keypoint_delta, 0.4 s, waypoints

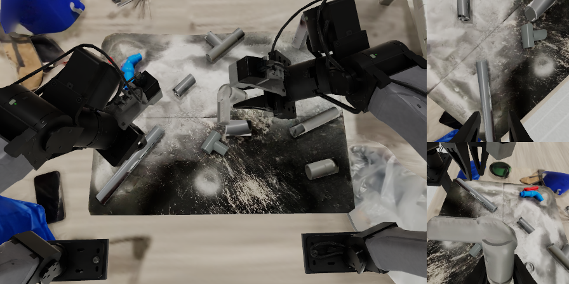R 56 533 225, -81 59 1, -6 -10 99, 29. L -134 576 160, 31 94 15, 73 -13 -67, 33. Camera 712, 2 97 26, 100 -2 0

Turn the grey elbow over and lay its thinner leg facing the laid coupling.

R519518474554550531580572467 L500530495449517517446500499
